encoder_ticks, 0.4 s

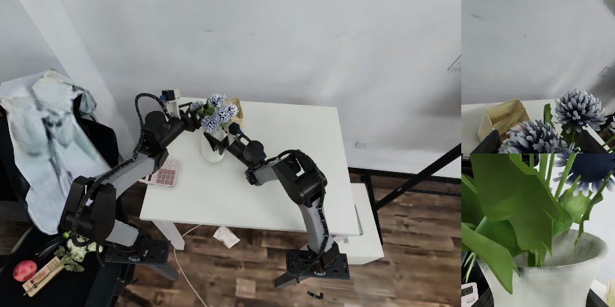R joints 39 127 63 79 -17 5, 407 86 189, 53 81 24, 84 -54 -1, 69. L joints -16 83 48 34 16 -26, 428 137 281, 84 -54 -2, -47 -76 45, 71. Camera -161 -5 965, 52 2 -86, 7 -100 2
2496,3498,2761,2950,1851,2104,69,1865,2992,2595,2434,2234,1747,71

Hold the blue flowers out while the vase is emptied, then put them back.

2496,3498,2761,2950,1851,2104,29,1884,2898,2531,2382,2257,1745,72
